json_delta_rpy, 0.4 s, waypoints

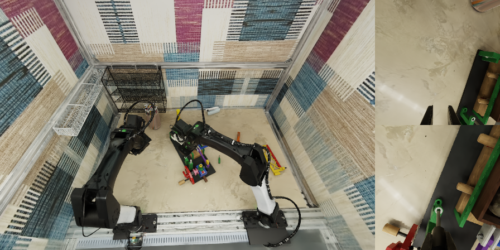R 311 61 138, 18 19 -96, 74 -67 1, 14. L 322 273 188, 39 -4 -92, 64 -70 30, 16. Camera -111 61 889, 62 -2 -78, -3 -100 0

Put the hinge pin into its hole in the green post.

{"right": {"position": {"x": 0.1, "y": -0.8, "z": -9.3}, "rotation": {"roll": 0.1, "pitch": 0.2, "yaw": 0.0}, "grip": 0.00}}
